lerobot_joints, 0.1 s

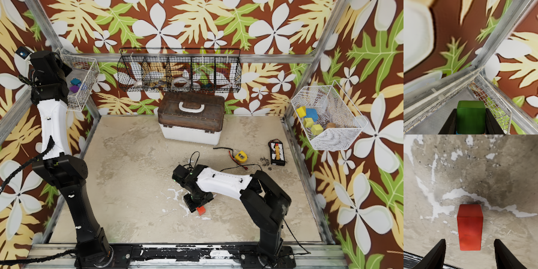R joints 53 105 69 -55 1 21, 185 -49 51, -2 -2 -100, 54 -84 1, 58. L joints 16 131 154 -32 -16 -31, 591 521 449, 84 53 -15, 53 -71 46, 28. Camera -108 -60 898, 62 0 -78, 0 -100 0
{"right_j1.pos": 53.4, "right_j2.pos": 104.5, "right_j3.pos": 69.0, "right_j4.pos": -55.2, "right_j5.pos": 1.1, "right_j6.pos": 21.2, "right_grip.pos": 61, "left_j1.pos": 15.6, "left_j2.pos": 130.6, "left_j3.pos": 153.9, "left_j4.pos": -31.8, "left_j5.pos": -15.8, "left_j6.pos": -31.3, "left_grip.pos": 29}

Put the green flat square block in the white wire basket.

{"right_j1.pos": 53.2, "right_j2.pos": 105.3, "right_j3.pos": 66.6, "right_j4.pos": -51.2, "right_j5.pos": 1.1, "right_j6.pos": 20.5, "right_grip.pos": 61, "left_j1.pos": 15.6, "left_j2.pos": 134.2, "left_j3.pos": 154.9, "left_j4.pos": -36.3, "left_j5.pos": -15.5, "left_j6.pos": -34.3, "left_grip.pos": 0}
